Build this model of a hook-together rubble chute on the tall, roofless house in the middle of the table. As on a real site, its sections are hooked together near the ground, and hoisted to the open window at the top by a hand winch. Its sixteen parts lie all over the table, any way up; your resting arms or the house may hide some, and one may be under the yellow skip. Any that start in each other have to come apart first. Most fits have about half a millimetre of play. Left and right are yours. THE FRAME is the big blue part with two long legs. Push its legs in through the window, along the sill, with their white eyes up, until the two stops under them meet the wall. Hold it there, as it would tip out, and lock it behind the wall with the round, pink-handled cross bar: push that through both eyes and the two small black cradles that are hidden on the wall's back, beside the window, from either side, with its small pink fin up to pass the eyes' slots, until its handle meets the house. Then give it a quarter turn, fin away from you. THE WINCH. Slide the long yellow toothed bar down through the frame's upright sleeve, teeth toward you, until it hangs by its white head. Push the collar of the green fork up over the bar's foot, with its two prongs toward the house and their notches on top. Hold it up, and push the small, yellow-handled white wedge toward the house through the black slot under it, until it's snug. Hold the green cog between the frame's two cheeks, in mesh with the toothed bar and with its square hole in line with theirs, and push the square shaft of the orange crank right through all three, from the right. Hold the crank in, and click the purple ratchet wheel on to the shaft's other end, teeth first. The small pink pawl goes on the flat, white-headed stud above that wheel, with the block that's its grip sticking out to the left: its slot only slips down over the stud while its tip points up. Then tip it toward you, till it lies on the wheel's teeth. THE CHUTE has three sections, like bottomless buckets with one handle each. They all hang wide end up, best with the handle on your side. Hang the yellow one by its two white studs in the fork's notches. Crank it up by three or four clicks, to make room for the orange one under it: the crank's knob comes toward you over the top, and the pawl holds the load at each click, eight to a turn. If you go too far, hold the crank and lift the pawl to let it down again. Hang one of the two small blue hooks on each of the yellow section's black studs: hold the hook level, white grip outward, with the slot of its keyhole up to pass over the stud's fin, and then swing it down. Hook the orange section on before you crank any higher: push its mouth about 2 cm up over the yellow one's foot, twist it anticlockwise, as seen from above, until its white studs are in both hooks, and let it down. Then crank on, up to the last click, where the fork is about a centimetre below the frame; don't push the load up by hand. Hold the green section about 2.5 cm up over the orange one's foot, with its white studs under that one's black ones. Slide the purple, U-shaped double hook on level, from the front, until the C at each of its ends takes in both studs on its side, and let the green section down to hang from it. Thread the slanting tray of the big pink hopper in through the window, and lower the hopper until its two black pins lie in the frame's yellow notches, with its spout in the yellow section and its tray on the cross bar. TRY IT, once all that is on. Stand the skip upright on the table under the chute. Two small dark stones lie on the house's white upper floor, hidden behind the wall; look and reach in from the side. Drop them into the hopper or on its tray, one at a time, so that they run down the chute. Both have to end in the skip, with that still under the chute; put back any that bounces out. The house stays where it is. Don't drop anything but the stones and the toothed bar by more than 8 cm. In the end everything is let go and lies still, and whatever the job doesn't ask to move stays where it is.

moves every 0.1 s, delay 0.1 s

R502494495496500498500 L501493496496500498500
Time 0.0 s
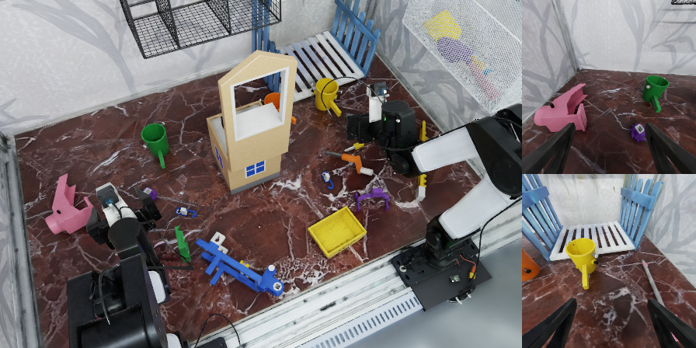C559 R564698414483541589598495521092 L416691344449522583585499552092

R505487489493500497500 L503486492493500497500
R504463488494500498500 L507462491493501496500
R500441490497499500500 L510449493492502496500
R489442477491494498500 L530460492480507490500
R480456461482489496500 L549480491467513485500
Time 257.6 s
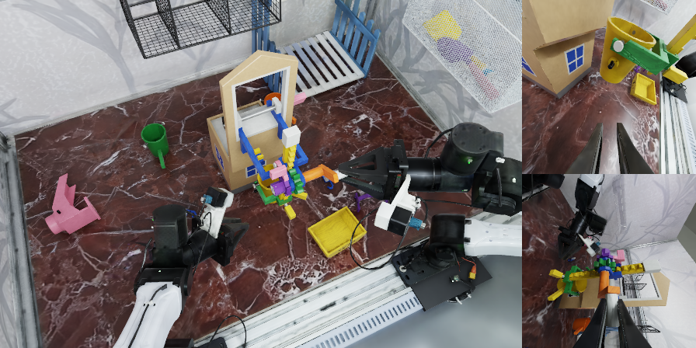C559 R529642330401511509491403522015 L486691330566546559574470440019

R500517495500497501490
R499516497
R498517499499498498490
R498516499
R497517501
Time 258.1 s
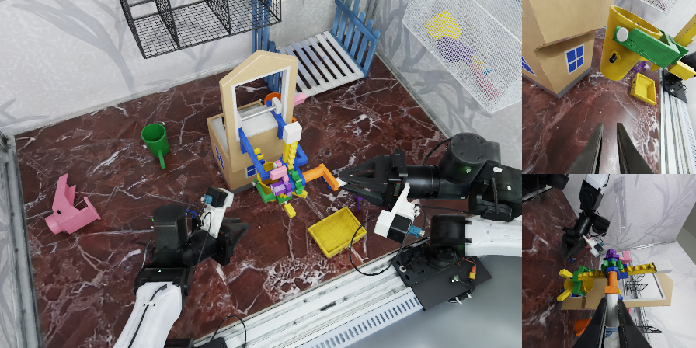C559 R530645329401509508492403521015 L486691330566546559574470440019

R497520502499499497490
R497517501
R498513501
R498511501
R498511501
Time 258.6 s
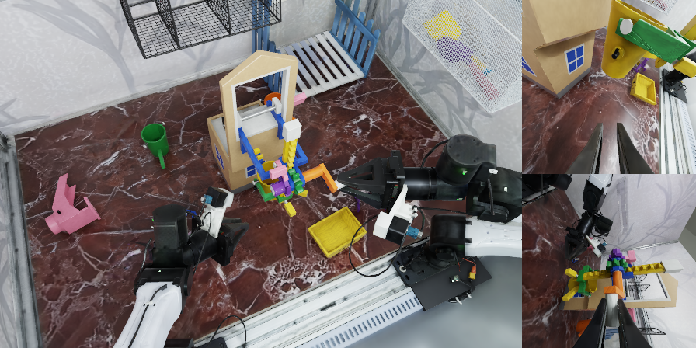C559 R530647329401510507491403521015 L486691330566546559574470440019

R498511501
R498511501
R498510500
R499505500
hold
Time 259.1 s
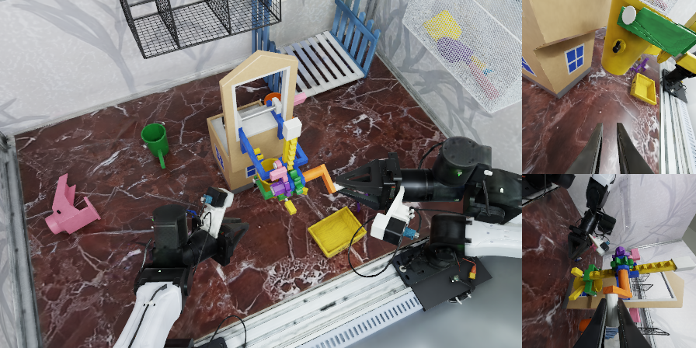C559 R529650330401512508490403522015 L486691330566546559574470440019

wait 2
R500499499500500499490
R501498499499500498490
R501494497
R501489497500500500490
R501489497
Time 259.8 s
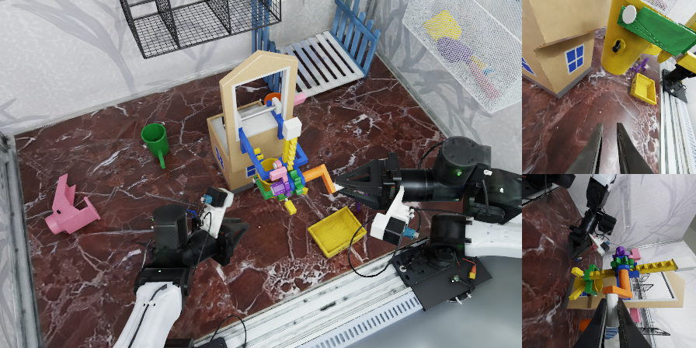C559 R529650330401513508489403522015 L486691330566546559574470440019

R501490497
R501490498500499501520
R502491498500499501520
R502491498500499501517
R502489496
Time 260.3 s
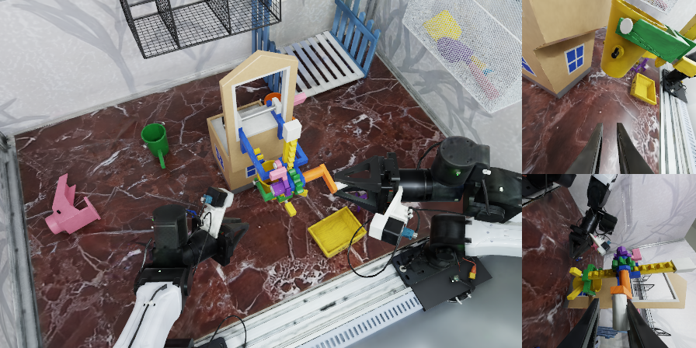C559 R529650330401514508488403522033 L486691330566546559574470440019

R502490497
R502493498
R501497499
hold
R501499499
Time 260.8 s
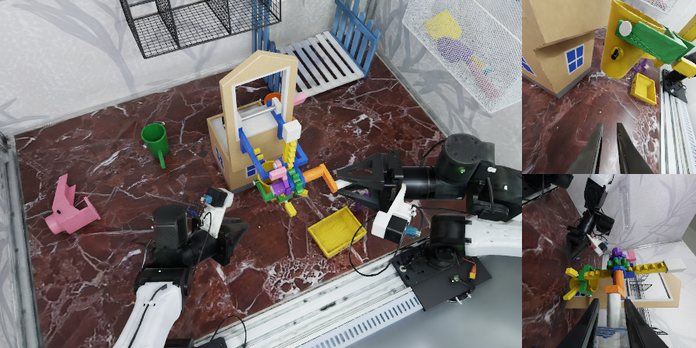C559 R529648330401513508489403522034 L486691330566546559574470440019

R501498499
R501498499
R501498499
hold
hold
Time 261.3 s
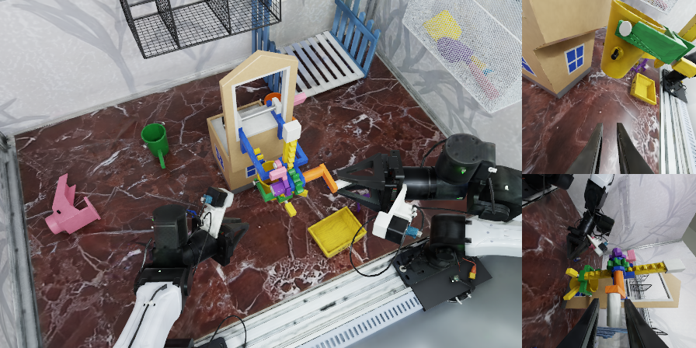C559 R530648330401512508489403522034 L486691330566546559574470440019

hold
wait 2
R511504497498499497500 L493506503491492499513
R522508493497497495500 L485511506482484497513
R527502490495496496500 L478514510473477496507
R526499488494496496500 L474513514469472496500
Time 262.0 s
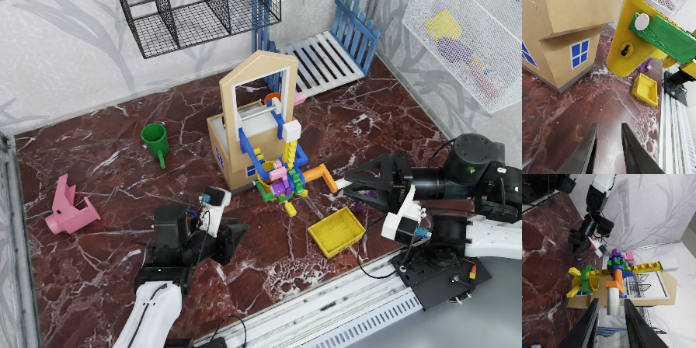C559 R534646328401512506489403522034 L485693331564550559577464448032

R515485492491499499500 L472512515468469496500
R507472499489502502500 L470513513468468496500
R499467513485508504500 L469514510467467497500
R493469525481513505500 L468515508467467497500
R489483536476517502500 L468513506468467497500
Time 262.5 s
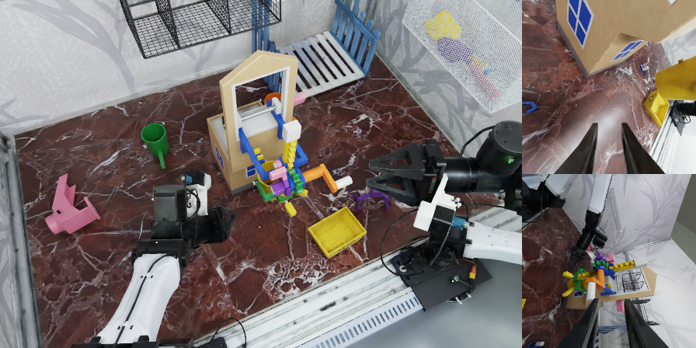C559 R539634327400508506495406532034 L477695338548567557585448491032

R487490542473519502500 L468514504468467498500
R487493549470523502500 L468514502467467498500
R487495551468524502500 L468513501467466499500
R488496554467526503500 L468513498468466499500
R489497555466527503500 L468512495468466500500
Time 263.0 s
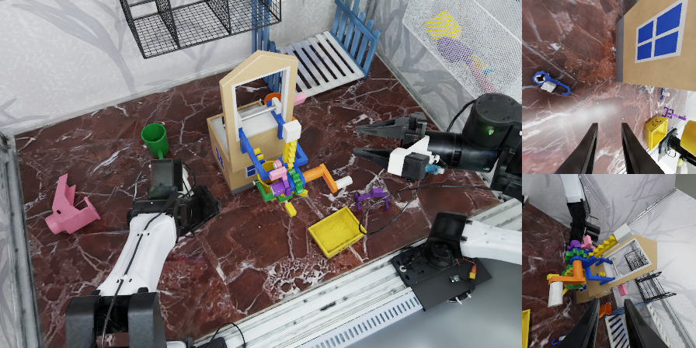C559 R534631342405515526505422563034 L467698343532584545576449540032

R490501555466528503500 L468512493467466500500
R491505555466528502500 L469512492467466501500
R492511555466528501500 L469511490467466502500
R494515554466528500500 L470511487466466502500
R495517550467526500500 L470509487467467503500
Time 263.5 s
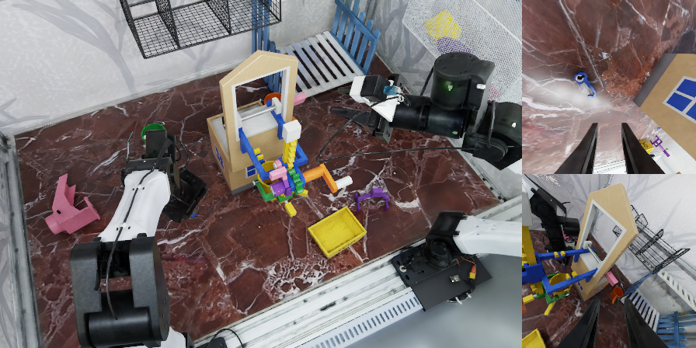C559 R529629361415527544527450583034 L459700347522594527555465576032

R496518547469525500500 L470509487468468503500
R499520541472523499500 L474508489474474503500
R499522537473522498500 L478507490479480502500
R502534530474520495500 L486505487484488502500
R504544524474519493500 L491503485488493502500
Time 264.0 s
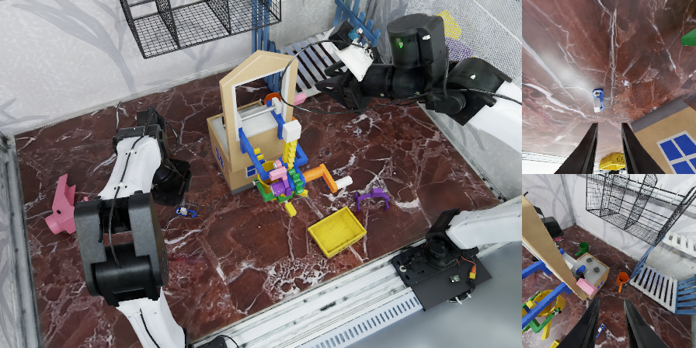C559 R524635380430549552552485584034 L449703352516598508525489596032

R507553516473517490500 L494503483490496502500
R509556513473517489500 L494503484491497502500
R509556510473516489500 L494503486492497502500
R511557509473517488500 L494503486492498502500
R512557506473516487500 L495503488493498502500
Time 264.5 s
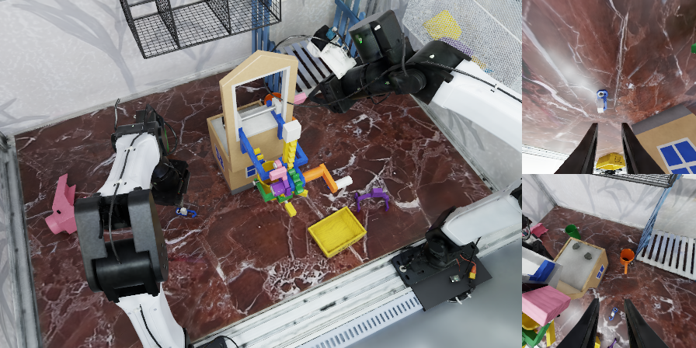C559 R524650386444570545565503576034 L449703351516599504521492597032

R513556503474516486500 L496502492495499501500
R515556497474515484500 L498501495
R517555492475514483500
R518554487475513482500
R519554483474513481500
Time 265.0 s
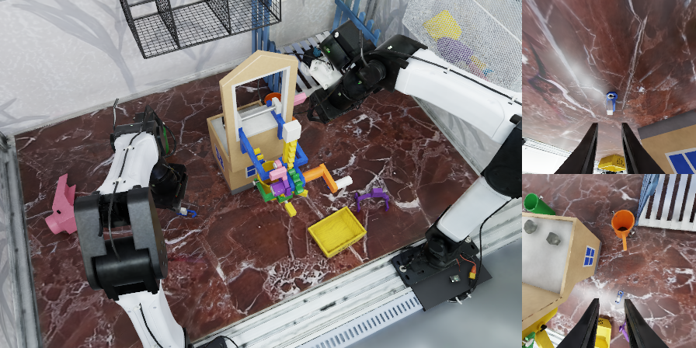C559 R527672387466590526580514558034 L447704348514599498520499598032

R521556479472513479500
R522558477471513477500
R523559471470513476500
R524558468469512475500
R522548471474509478500
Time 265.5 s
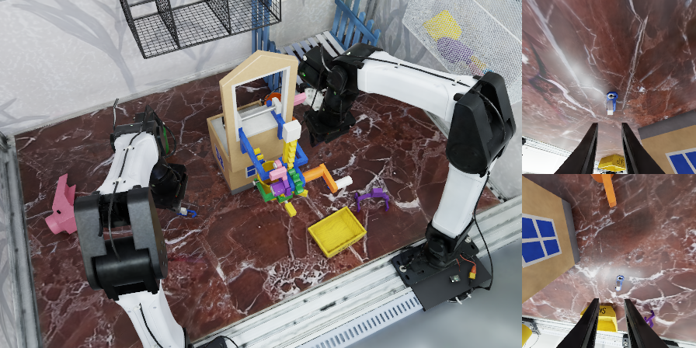C559 R532693382491600498591509541034 L447704348514599498520499598032

R519540476479506481500
R516523482486503487500
R513512487491502491500
R511505489494501494500
R510504490494500494500
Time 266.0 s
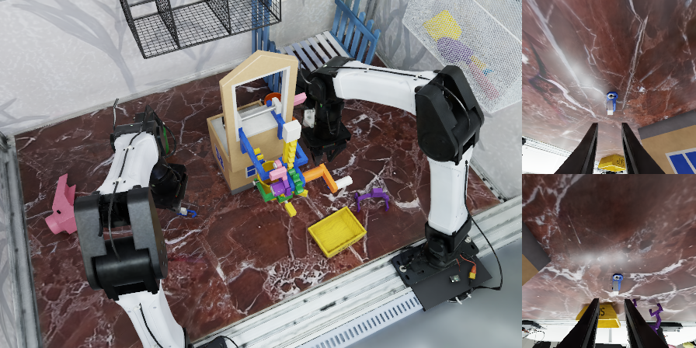C559 R535704377504598482594502533034 L447704348514599498520499598032

R511504490494500494500
R511504490494499494500
R510505491495499495500
R507505493496499496500
R505503496498499498500
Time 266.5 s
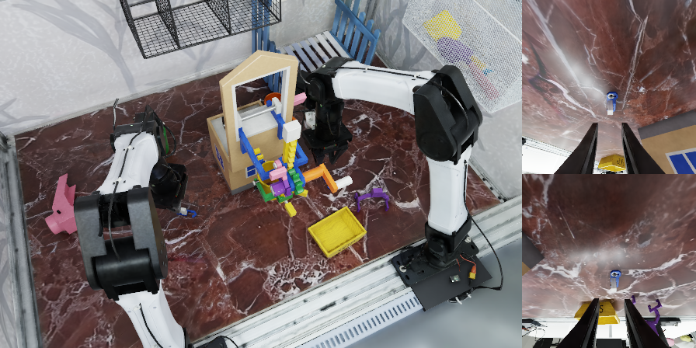C559 R536704376508597479595500533034 L447704348514599498520499598032

R503502497
R502502498
R502502499
R502502499
hold
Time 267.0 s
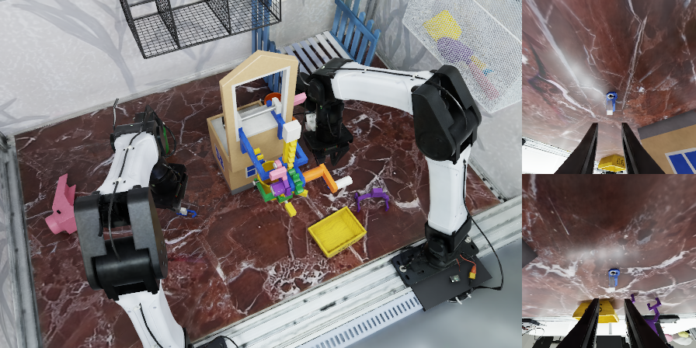C559 R537705375509597477594499533034 L447704348514599499520499598032

hold
hold
R499499502
R499499502
R499499501
R499499501
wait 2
R498502500500501502500 L501503502500498501500
R497505499500501503500 L502506503500497502500
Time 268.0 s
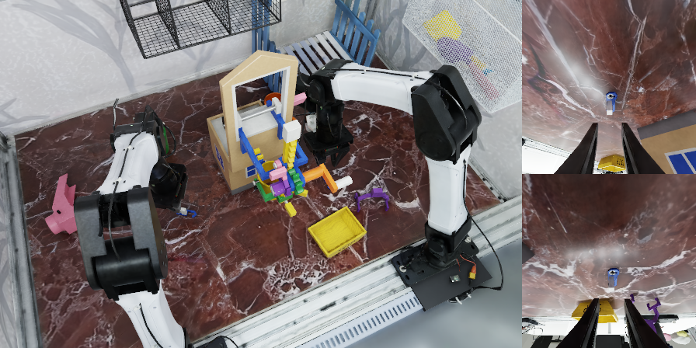C559 R537705375509597477594499533034 L447704348514599499520499598032

R498511497500501503500 L504512504501498502500
R497515497501501503500 L505519503
R497517497501501503500 L505525499
R496517498501501503500 L506529496
R496515497501501503500 L505527494497500500500
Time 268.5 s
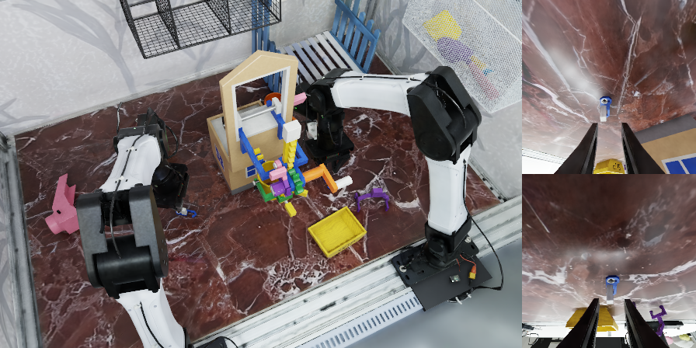C559 R539711373509597476594499533034 L448707350513599502518496598032

R496514496 L505524494
R497509496500501501500 L504517493
R497503496 L504511491497500500500
R496500498499500501500 L504507492497500500500
R497499497 L504506493497500500500
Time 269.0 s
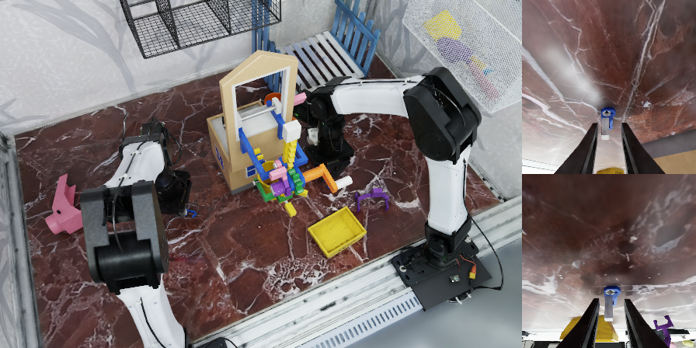C559 R539715372509597477594499533034 L448712349514599501518497598032

R498499497499501500493 L504506493497500500495
R497499497499501500493 L504506493497500500495
R497499498499501500490 L504505493497500500490
R497498498499501501493 L504505493497500500493
R497499498499501500475 L504505494497500500475
